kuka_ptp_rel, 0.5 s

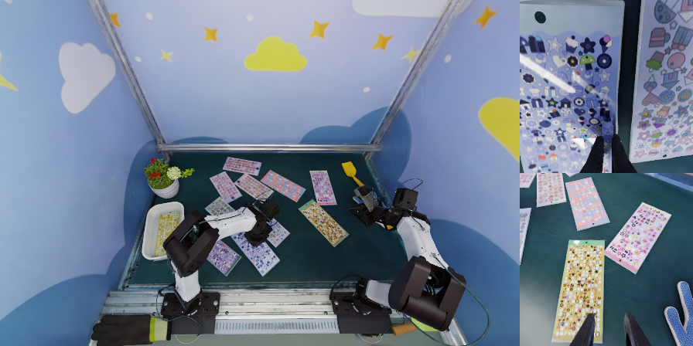R joints -26 73 49 -38 -41 -50, 304 -322 151, 61 44 -66, 58 -82 -1, 28. L joints -47 104 64 -44 1 -87, 230 54 24, 7 -9 -99, 65 -75 12, 9. Camera -123 65 893, 64 -1 -77, 0 -100 1

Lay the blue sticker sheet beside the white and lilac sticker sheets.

R: GRIP(27.7)
L: PTP_REL {A1 0.03, A2 -0.03, A3 0.09, A4 0.03, A5 -0.03, A6 -0.02}
L: GRIP(21.9)
